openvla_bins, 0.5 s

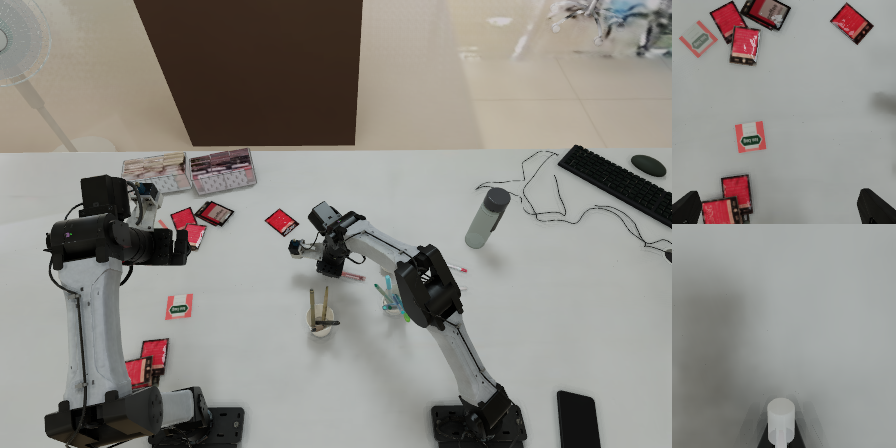R -31 127 1084, -25 50 82, 20 -81 56, 7. L -344 51 778, 1 13 99, 100 0 -1, 95. Camera 976, 0 -57 -82

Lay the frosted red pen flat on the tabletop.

127 128 129 128 128 128 2 128 128 128 128 128 128 255
